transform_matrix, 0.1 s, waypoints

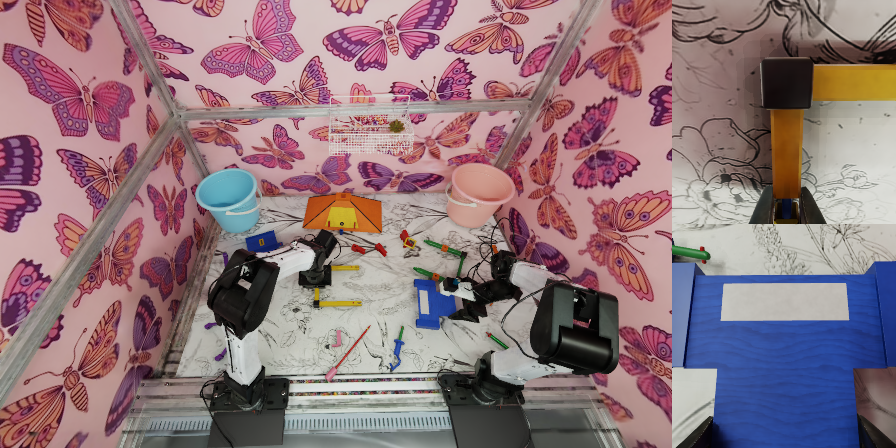R 217 -273 59, 8 59 -81, 99 -14 -1, 76. L 315 137 18, 14 0 -99, -1 -100 0, 14. Camera -118 65 872, 63 0 -78, -2 -100 -2
right matrix: 0.114 0.991 0.075 0.217 0.799 -0.136 0.585 -0.273 0.590 -0.007 -0.807 0.059; gripper: 0.076
left matrix: 0.990 -0.010 0.139 0.315 -0.011 -1.000 0.003 0.137 0.139 -0.005 -0.990 0.018; gripper: 0.014

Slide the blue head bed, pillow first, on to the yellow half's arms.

right matrix: 0.096 0.993 0.075 0.255 0.787 -0.122 0.605 -0.227 0.609 0.001 -0.793 0.076; gripper: 0.061
left matrix: 0.990 -0.009 0.138 0.315 -0.010 -1.000 0.004 0.137 0.138 -0.006 -0.990 0.018; gripper: 0.000
